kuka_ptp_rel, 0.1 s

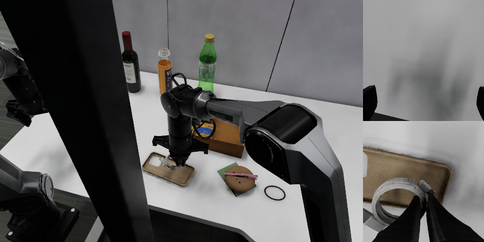R joints 56 124 -92 -1 66 52, 238 36 64, 0 -1 -100, 6 -100 1, 5. L joints 28 74 -44 -2 53 17, 211 422 131, 15 8 -99, 23 -97 -4, 99. Camera -183 -91 653, 68 20 -70, 29 -96 0

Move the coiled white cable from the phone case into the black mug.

R: PTP_REL {A1 -0.01, A2 -2.44, A3 1.18, A4 -0.12, A5 -0.60, A6 -0.08}
R: GRIP(0.0)
L: GRIP(99.2)
